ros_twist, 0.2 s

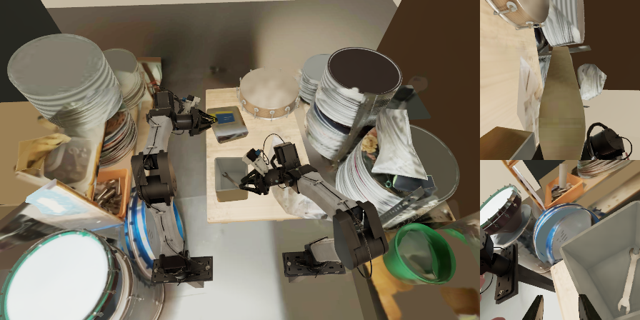R 246 5 160, 5 89 -44, 85 -27 -46, 32. L 479 103 220, 20 -94 -27, -7 -29 95, 19. Camera -146 31 964, 52 -2 -85, -5 -100 -1

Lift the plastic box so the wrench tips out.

right_twist: {linear: {x: -0.005, y: 0.032, z: -0.016}, angular: {x: -0.28, y: -0.49, z: 0.45}}
right_gripper: {position: 0.033}
left_twist: {linear: {x: 0.001, y: 0.003, z: 0.002}, angular: {x: 0.00, y: 0.00, z: 0.00}}
left_gripper: {position: 0.000}
